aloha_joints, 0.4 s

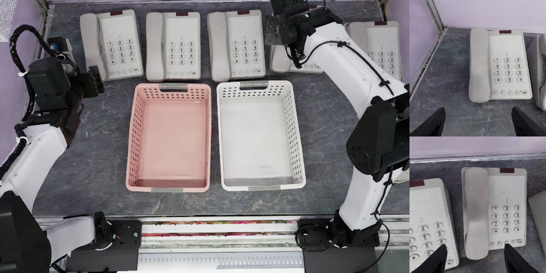R joints 21 119 103 -41 23 20, 513 -183 148, 61 -19 -77, -16 -98 12, 66. L joints 6 80 43 4 -3 1, 404 354 146, 82 13 -55, 14 -99 -3, 77. Camera 16 28 796, 30 1 -95, -1 -100 -1
[0.111, 1.389, 0.746, 0.061, -0.047, 0.011, 0.83, 0.363, 2.072, 1.796, -0.717, 0.400, 0.343, 0.71]

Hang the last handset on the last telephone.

[0.111, 1.389, 0.746, 0.061, -0.047, 0.011, 0.83, 0.361, 2.055, 1.773, -0.721, 0.404, 0.351, 0.71]
